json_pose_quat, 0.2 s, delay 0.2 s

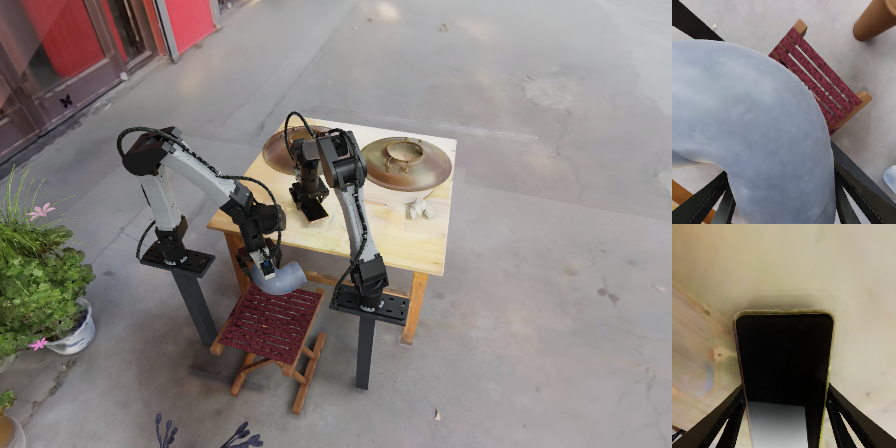R 331 -13 503, 11 9 -99, 65 -76 0, 77. L 19 23 488, -19 -21 -96, -68 73 -3, 79. Camera -657 -395 1408, 70 20 -69, 27 -96 -1
{"right": {"position": [0.331, -0.013, 0.503], "rotation": [0.025, -0.936, -0.346, -0.066], "gripper": 0.077}, "left": {"position": [0.019, 0.023, 0.488], "rotation": [0.126, 0.361, -0.921, 0.066], "gripper": 0.079}}

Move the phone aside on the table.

{"right": {"position": [0.338, -0.007, 0.525], "rotation": [0.033, -0.934, -0.345, -0.091], "gripper": 0.037}, "left": {"rotation": [0.127, 0.361, -0.922, 0.066], "gripper": 0.038}}
